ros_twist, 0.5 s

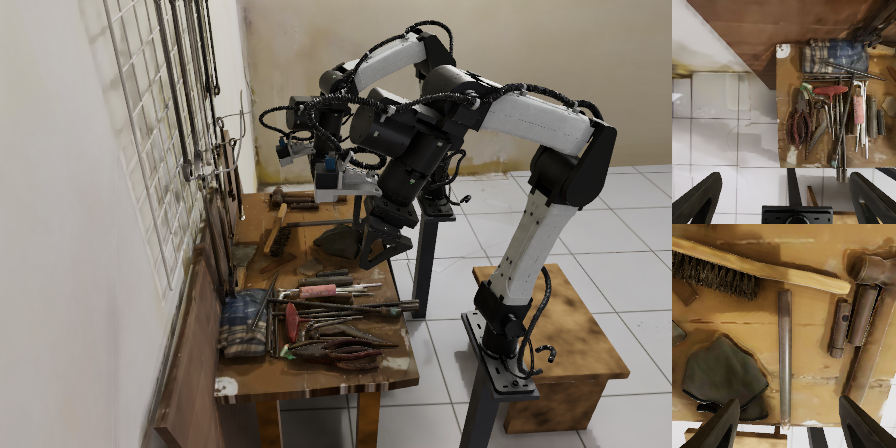R 320 -175 117, 18 4 -98, 7 -100 -2, 73. L 269 323 297, 45 1 -89, 1 -100 0, 94. Camera 348 930 737, -5 -83 -56, -100 6 0

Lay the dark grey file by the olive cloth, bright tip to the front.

right_twist: {linear: {x: -0.001, y: 0.000, z: 0.002}, angular: {x: 0.00, y: 0.01, z: 0.00}}
right_gripper: {position: 0.074}
left_twist: {linear: {x: 0.000, y: 0.000, z: 0.000}, angular: {x: 0.00, y: 0.00, z: 0.00}}
left_gripper: {position: 0.094}
